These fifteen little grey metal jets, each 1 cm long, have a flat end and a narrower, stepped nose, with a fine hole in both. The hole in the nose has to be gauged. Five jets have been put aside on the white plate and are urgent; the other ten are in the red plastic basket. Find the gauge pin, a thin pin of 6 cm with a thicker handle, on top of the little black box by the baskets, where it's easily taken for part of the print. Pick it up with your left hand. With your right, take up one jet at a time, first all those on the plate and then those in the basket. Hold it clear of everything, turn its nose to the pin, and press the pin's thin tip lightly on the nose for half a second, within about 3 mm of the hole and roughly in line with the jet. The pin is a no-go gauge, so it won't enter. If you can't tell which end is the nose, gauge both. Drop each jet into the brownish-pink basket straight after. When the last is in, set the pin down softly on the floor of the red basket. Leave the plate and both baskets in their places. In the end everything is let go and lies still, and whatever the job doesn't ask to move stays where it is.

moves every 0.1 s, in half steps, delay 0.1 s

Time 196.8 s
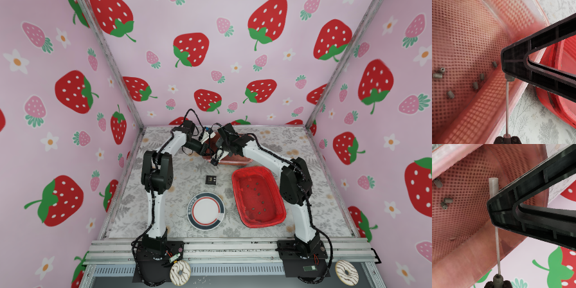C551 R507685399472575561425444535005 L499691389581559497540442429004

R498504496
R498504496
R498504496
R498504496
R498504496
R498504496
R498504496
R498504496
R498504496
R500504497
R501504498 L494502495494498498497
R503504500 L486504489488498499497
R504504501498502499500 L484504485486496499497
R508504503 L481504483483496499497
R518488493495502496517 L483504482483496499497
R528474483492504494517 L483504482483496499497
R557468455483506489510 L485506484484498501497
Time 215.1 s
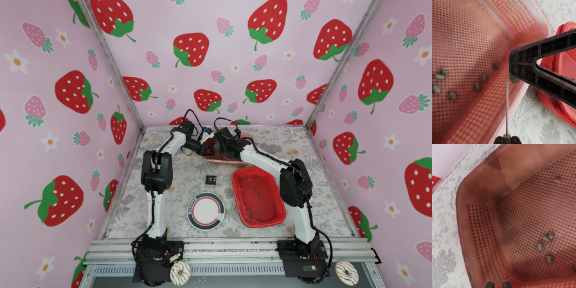C551 R507684399480570568575555465006 L498691389582558498539442429004

L493500480480498503497
L492502484482496504497
L493506490485496504497
L493516490488496503497
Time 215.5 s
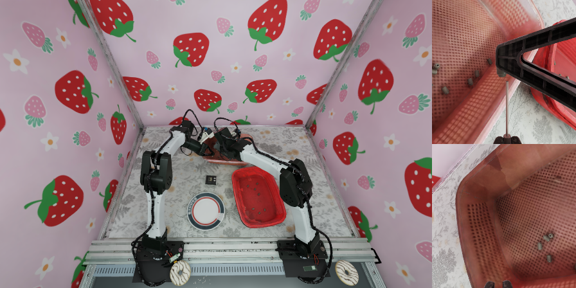C551 R507684399480570568575555465006 L498689387582558496539439431004

L495514494490498503497
L496514495490498503497
L498514496493498502497
L497514498493498502497
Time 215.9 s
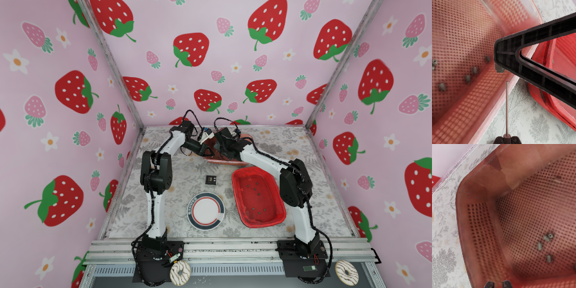C551 R507684399480570568575555465006 L498689387581558495539438432004

L496516499493498502497
L494516498493498502497
L496516499493498502497
L496516499493498502497
L496516499493498502497
L496514499494498501497
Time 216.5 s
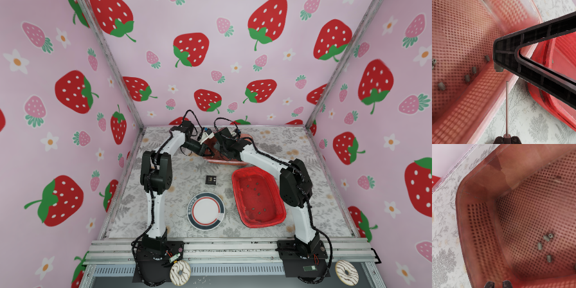C551 R507684399480570568575555465006 L498689387581558494539438432004

L497514500
L497514500
L500514500
L500514500
L501512498
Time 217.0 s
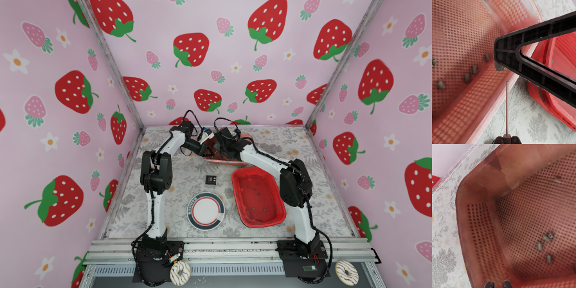C551 R507684399480570568575555465006 L498690386581558494540437433004

L498510499
L498504499
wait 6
L502502501502500501497
L504502505504500501497
L504502505
L504502508507500500497
L501502508507500500497
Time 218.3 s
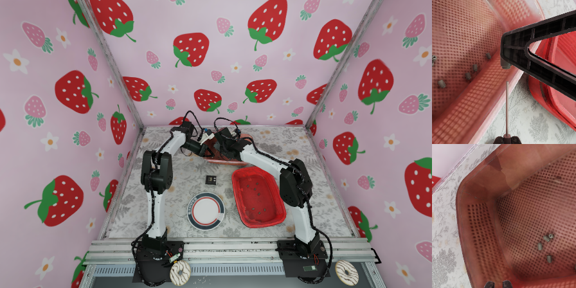C551 R507684399480570568575555465006 L498691387581558494540437434004

L501500508
L500498507
L500498507
L500498507
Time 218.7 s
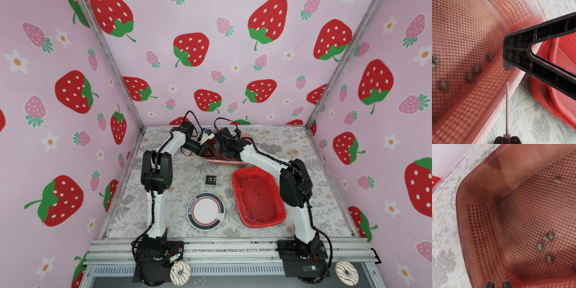C551 R507684399480570568575555465006 L498691387581558494540437433004

L501498506
L501498506
L499500504
hold
hold
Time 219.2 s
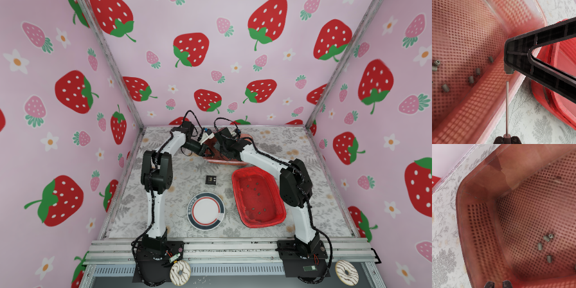C551 R507684399480570568575555465006 L498691388581558495540438432004

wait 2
L500498500
L500496500500500500497
L502496504503500500497
L504494505504500498497
L506494509508500499497
L509494512508502499497
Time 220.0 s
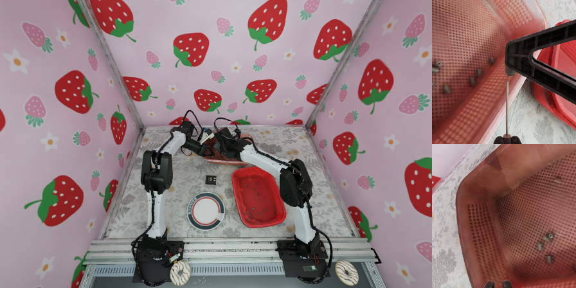C551 R507684399480570568575555465006 L498691388582558496540439431004

L508494509508502499497
L508494506
L506494505
L505494504
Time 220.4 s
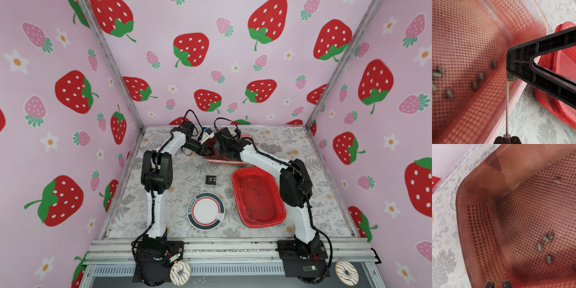C551 R507684399480570569575555465006 L499691389582557497539440430004

L505494504
L505494504
L503494502
L503494502
L503496502
L503494502
L502494501
L500494503
L500494503
L500494503
L500494503
L500496503
L500496503
L502496501
L500496500
hold
L500496500
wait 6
R501502498 L494498495494498501497
R503502500 L488502489489496502497
R506502502500502500500 L484502485486496502497
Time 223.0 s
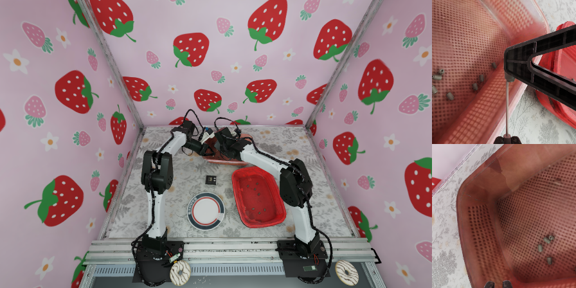C551 R507684399480570569575556465006 L499691389582558497539441429004

R509500504 L483502482483496502497
R522486494496504495517 L486502482483496502497
R535470484492504491517 L486502485486496502497
R568464451478504483510 L488504486488498503497
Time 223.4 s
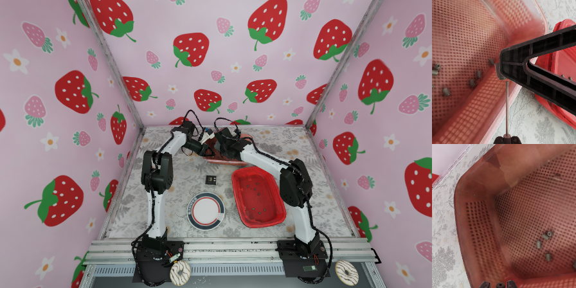C551 R507686398480572566576554464016 L499691388581558495539440431004

R592450425469506481500 L490504487489498502497
R621456391460504477500 L493502490490498500497
R638460374455506476500 L494504488492498501497
R648500361452506474500 L493504490492498501497
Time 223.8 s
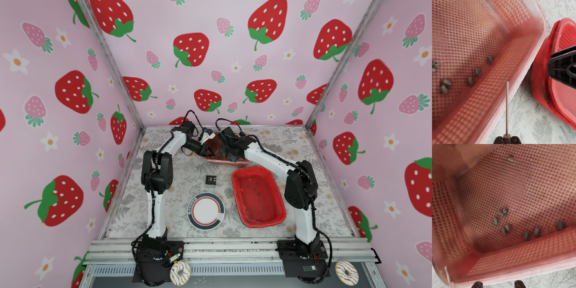C551 R517685386488585552582538457022 L499691387581558495540439432004

R647542353446506472500 L494504491492498501497
R637578353445504470500 L494504491492498501497
R627586360448502473500 L494504491492498501497
R602572389462502481500 L494504491492498501497
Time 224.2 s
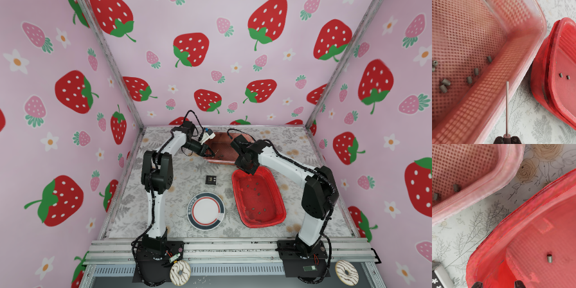C551 R538694364501597525585513448022 L499691387581558494540439432004

R580554415474500488500 L494504491492498501497
R549528452488500493500 L495504494494498501497
R530512477 L495502496
R517496498 L497502498
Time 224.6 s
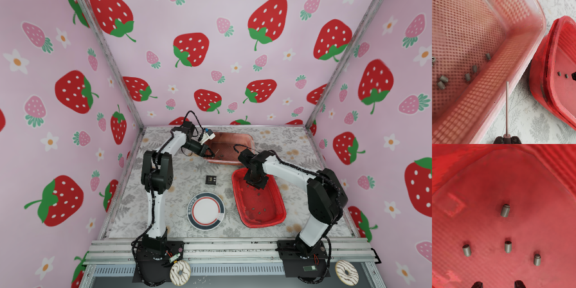C551 R549705350508599508585497447022 L498691386581559493540437433004

R515488504507500500500
R515484504507500500500
R515482504
R518484503
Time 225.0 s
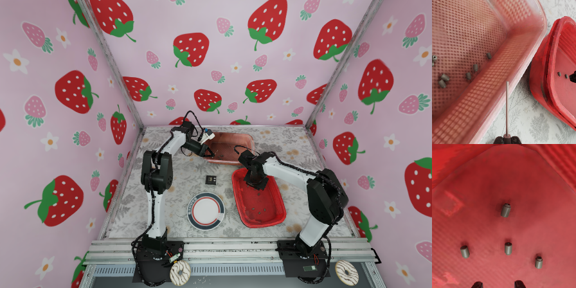C551 R548706350507599508585498448022 L498691387581559494540437434004

R519484502
R517486501
R513492500
R510498500
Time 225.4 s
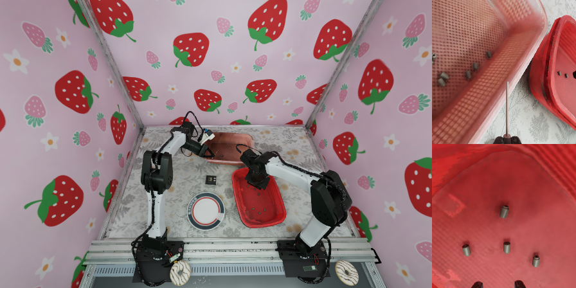C551 R549704350505599510585501447022 L498691386581559493541437434004

R510502497
R507502498
R505502496
hold
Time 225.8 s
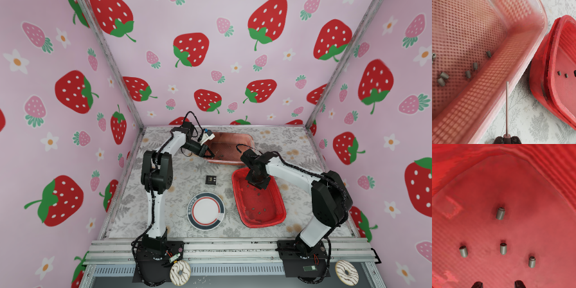C551 R550704350507599511585500448022 L498691386581559493541437434004

hold
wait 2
R502520507500506500500
R505538514502510501500
R505550516503512502500
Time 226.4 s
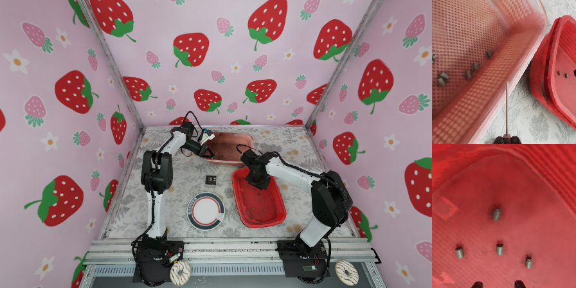C551 R551705350508599510585499447022 L498691386581559493541437434004

R501554521505510504500
R494544521504508505500
R490532520504506505500
R489520517504504505500
